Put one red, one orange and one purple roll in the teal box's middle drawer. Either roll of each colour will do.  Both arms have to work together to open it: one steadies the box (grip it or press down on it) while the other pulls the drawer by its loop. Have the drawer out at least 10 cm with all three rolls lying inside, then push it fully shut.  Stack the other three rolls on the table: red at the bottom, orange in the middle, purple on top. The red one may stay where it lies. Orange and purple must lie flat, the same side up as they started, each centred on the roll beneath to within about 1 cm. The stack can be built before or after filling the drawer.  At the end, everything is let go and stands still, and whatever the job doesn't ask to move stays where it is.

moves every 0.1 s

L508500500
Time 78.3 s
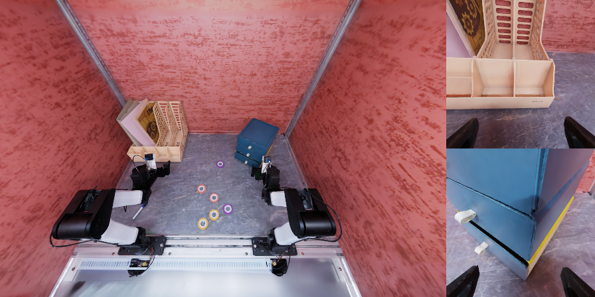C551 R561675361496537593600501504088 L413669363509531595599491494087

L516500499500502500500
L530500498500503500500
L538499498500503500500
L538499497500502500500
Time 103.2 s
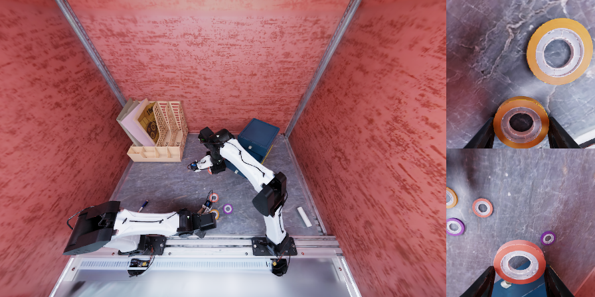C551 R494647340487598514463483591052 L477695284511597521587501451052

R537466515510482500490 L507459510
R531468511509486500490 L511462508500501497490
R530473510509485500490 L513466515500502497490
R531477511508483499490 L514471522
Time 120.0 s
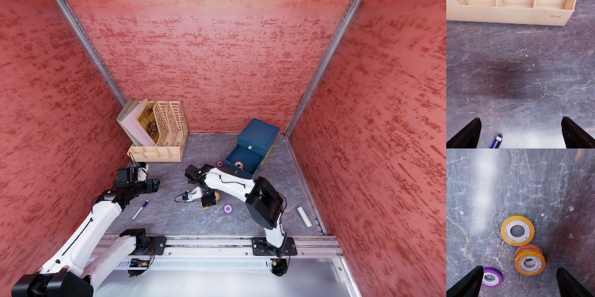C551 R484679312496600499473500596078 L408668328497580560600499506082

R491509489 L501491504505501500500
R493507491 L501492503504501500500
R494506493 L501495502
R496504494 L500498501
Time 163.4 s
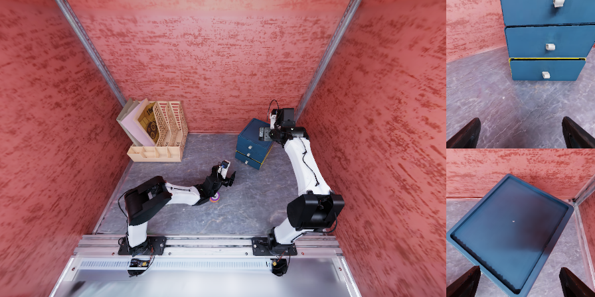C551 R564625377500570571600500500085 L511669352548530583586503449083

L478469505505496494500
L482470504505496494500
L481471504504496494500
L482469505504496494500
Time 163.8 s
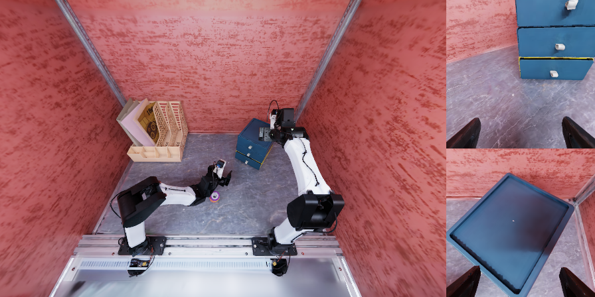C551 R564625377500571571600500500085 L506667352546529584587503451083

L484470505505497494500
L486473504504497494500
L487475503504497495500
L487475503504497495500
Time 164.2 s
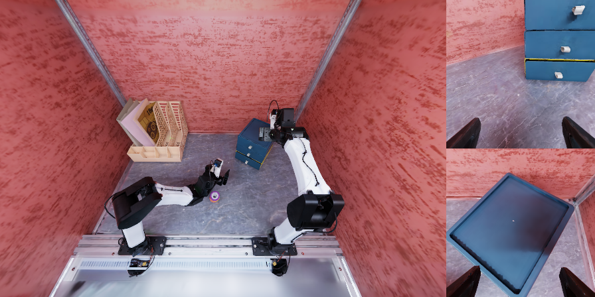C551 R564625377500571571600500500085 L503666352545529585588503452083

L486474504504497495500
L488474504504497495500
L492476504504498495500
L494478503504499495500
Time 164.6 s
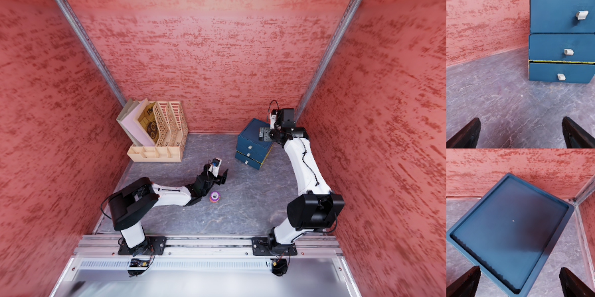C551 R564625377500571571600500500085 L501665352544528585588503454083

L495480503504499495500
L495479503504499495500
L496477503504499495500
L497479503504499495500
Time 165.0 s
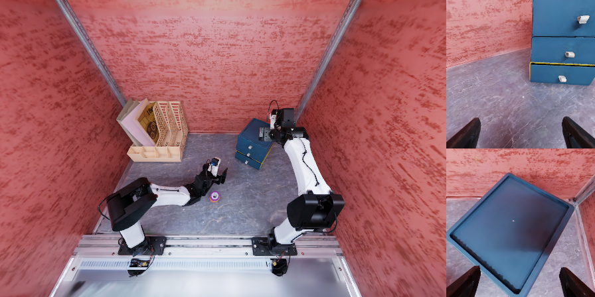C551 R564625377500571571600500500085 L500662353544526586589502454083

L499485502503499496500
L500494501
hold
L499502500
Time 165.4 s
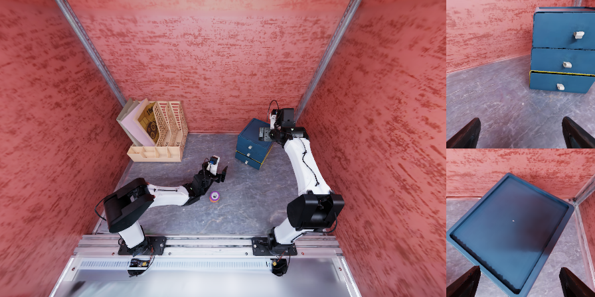C551 R564625377500571571600500500085 L500659353544523587589500454083

L499503500
L499502500
L500502500
L500502500
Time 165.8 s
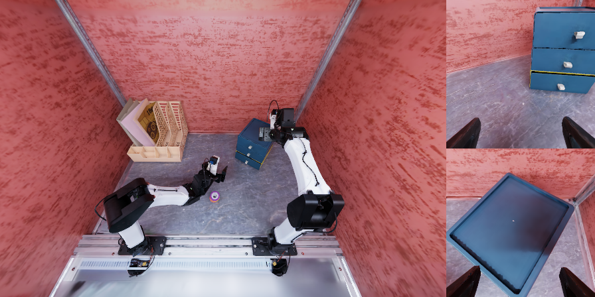C551 R564625377500571571600500500085 L500659353544523587589500455083

L500502500
L500502500
L500502499
L500502500
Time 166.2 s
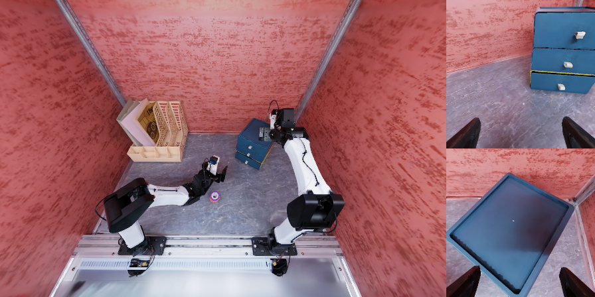C551 R564625377500571571600500500085 L500659353544523587589500455083

L500502500
L500502500
L500502499
L500502499
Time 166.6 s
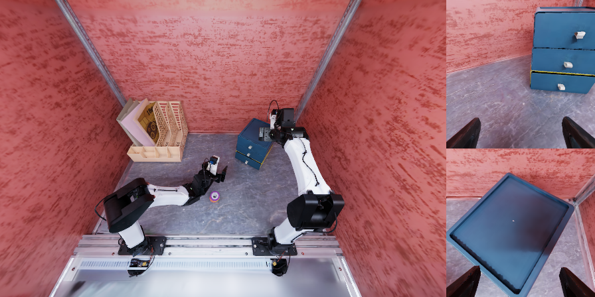C551 R564625377500571571600500500085 L500659353544523587589500455083

L500502500
done
